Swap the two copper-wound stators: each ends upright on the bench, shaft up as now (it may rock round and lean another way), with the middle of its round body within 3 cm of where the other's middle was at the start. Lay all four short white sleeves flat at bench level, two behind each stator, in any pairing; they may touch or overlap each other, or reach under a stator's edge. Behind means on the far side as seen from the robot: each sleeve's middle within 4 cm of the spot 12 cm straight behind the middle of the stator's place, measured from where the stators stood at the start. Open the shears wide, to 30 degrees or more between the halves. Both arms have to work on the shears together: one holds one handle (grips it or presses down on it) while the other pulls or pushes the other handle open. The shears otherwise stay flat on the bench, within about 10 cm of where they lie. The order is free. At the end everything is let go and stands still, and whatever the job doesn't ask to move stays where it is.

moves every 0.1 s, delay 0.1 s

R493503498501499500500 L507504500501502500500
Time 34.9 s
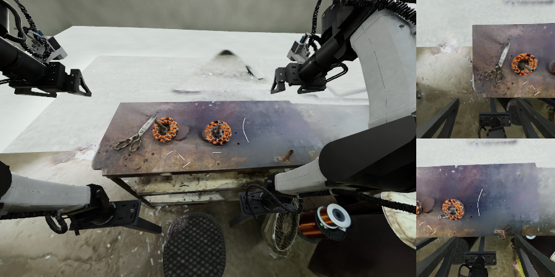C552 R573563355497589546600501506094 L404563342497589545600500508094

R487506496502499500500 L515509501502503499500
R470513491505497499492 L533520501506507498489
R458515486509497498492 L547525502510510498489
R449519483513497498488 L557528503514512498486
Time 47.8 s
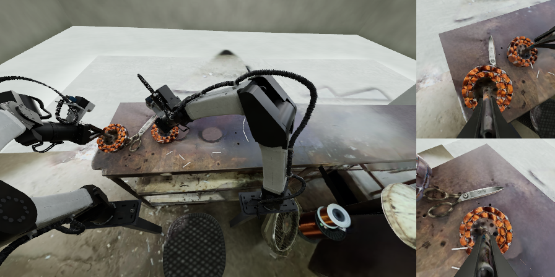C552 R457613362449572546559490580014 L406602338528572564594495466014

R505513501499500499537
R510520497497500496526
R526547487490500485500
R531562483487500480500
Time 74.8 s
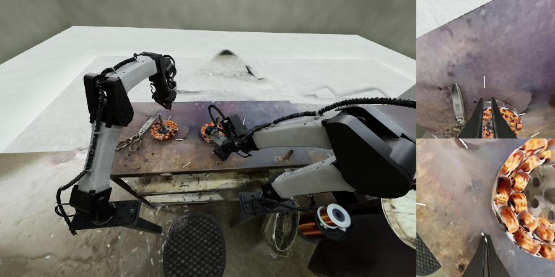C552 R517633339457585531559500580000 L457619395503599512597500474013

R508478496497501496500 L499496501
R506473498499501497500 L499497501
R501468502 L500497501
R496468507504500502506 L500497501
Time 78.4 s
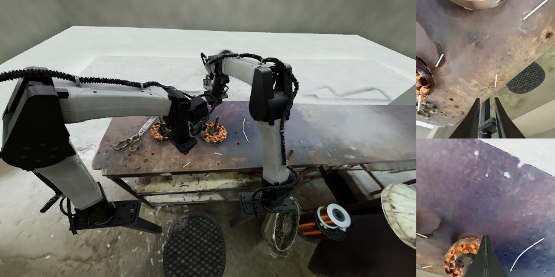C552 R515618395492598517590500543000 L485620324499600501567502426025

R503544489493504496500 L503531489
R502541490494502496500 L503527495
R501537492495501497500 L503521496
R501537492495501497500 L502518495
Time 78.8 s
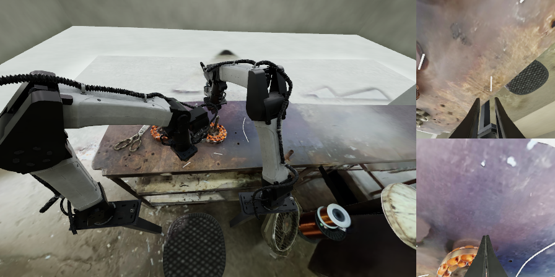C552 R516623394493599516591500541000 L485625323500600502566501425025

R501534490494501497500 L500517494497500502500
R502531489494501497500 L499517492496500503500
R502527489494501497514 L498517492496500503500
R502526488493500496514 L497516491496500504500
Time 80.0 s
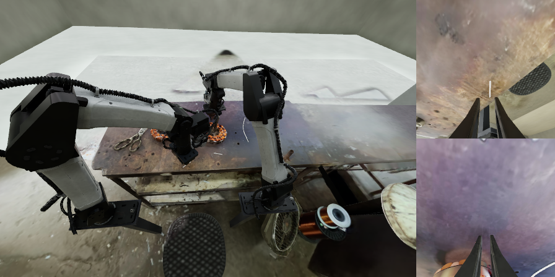C552 R516632392496599511591500541014 L485629322498600500566501425025

hold
hold
hold
hold
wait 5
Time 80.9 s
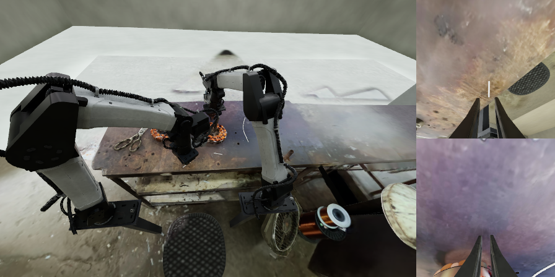C552 R516632392496599511591500541014 L485629322499600500566500425025

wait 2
R500494500 L500506499
R500490500 L500512498
R500480500 L501516498
R500470501 L501519498
R500461501 L500520498
R500456501 L500519499
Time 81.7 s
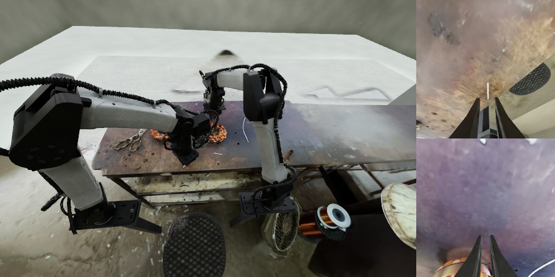C552 R516630392496599511591500541014 L485631321498600499566501425025

R501461498 L500517500
R502468495 L500517500
R503478493 L500517500
R503482494 L500517500
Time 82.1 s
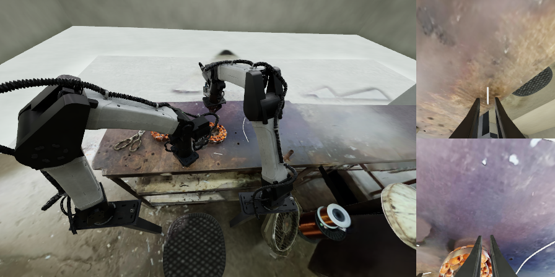C552 R515623393495599512591500541014 L485634321498600499566501425025

R502483496 L500515500
R501482498 L499512499
R501483499 L499510499501500499495
R501483499 L499510499501500499495
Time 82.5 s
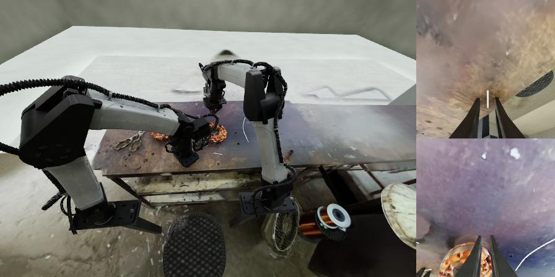C552 R516622392496599510591500541014 L486635321498600499566500425024

R500485500 L498510499501500500493
R501488499 L498510499501500500493
R500490499 L497510498500500500493
R500492500 L497510498500500501494
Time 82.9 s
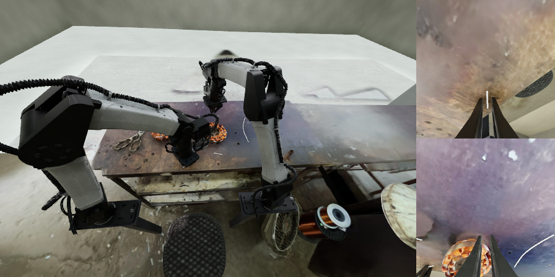C552 R516619392496599510591500541014 L486635321499600500566500425013

R500495501 L496510498500500501495
L496510498500500501495
L496503497500500501495
L496496497500500501495
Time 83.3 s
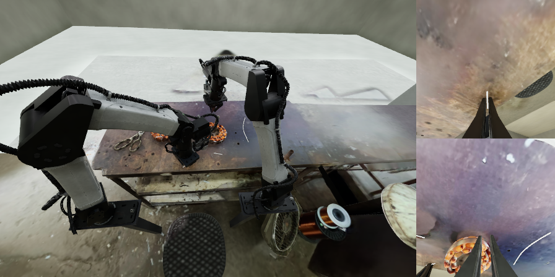C552 R516618392496599511591500541014 L486635321500600500566500425004

L497486498
L497476498
L497471499
L499466501
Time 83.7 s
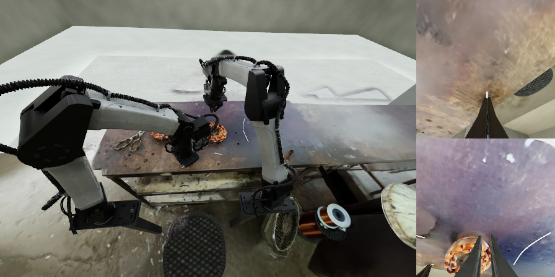C552 R516618392496599511591500541014 L486633321498600499566500425001

L499470500501500499506
L498475499
L497482499
L497485499
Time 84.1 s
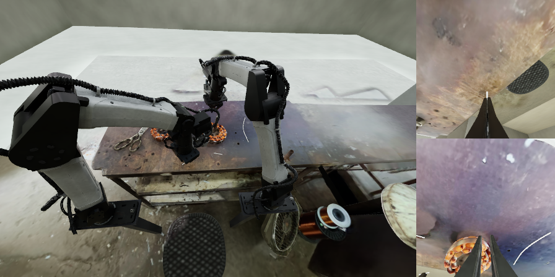C552 R516618392496599511591500541014 L486628321498600499566500425001

L499486500
L500486501
L501486501502500498500
L501488502502500498500
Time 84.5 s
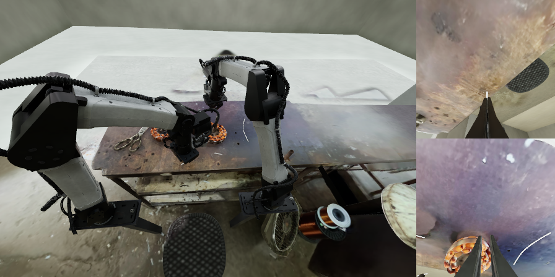C552 R516618392496599511591500541014 L485626321498600499566500425001

L500492501
L499498500
hold
hold
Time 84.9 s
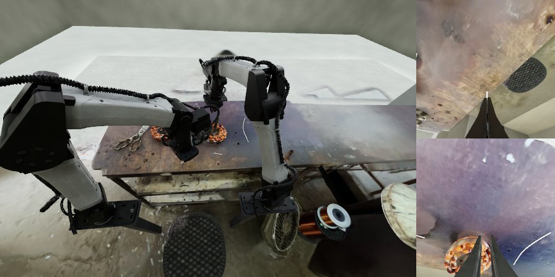C552 R516618392496599511591500541014 L486624321499600500566500425001

hold
R506494494500497500500 L499500510501498500500
R513487488500494500500 L498499520501496500500
R529478473500486500500 L497497543502491499500
R540471462500479501500 L494498562502487499500
R550471452500473502500 L490502576502485501500
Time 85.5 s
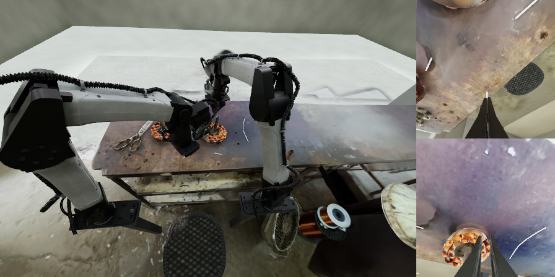C552 R520614386496599511588499547014 L487621328503600503570500429001

R550473447501468503500 L487506579501486502500
R533490435500461503500 L485507578500487503500
R517503427499456503500 L482508578500487503500
R492522427498456504505 L473511576499486503500
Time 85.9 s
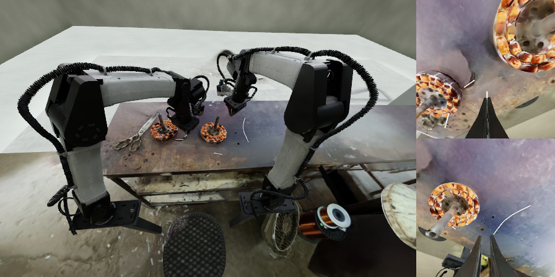C552 R538604364493599510569497573014 L486617359506599508584500445001

R473533431499459505505 L465515573499486503500
R458541439500464505500 L454521566498485503500
R454542445500470506500 L447525560498486503500
R460538461501474506500 L446530550497488503500
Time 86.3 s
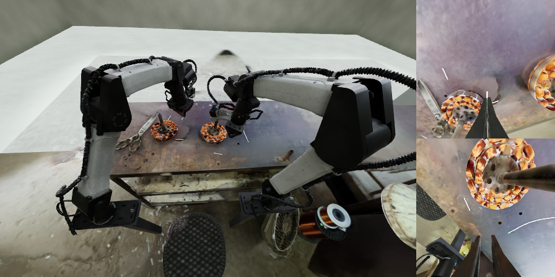C552 R530614341491600504536500593018 L475617383506599513593499462001

R466535471501476506500 L449532543498490502500
R476531490501484506500 L460537529498493502500
R484529501500490506500 L470541518498494502500
R489525507499495505500 L482540510498497502500
